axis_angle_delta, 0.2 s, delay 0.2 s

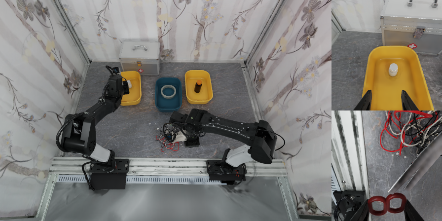R 98 -109 118, -1 -5 -100, 100 6 -2, 48. L 424 270 160, 85 10 -52, 11 -99 -1, 44. Camera -193 6 963, 48 1 -88, 1 -100 0

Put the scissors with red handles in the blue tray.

right position: 8.5 4.1 1.5; rotation: 0.05 -0.05 -1.00 33.3; gripper: 0.4
left position: -0.3 -0.1 0.5; rotation: -0.54 -0.81 0.22 0.3; gripper: 4.4
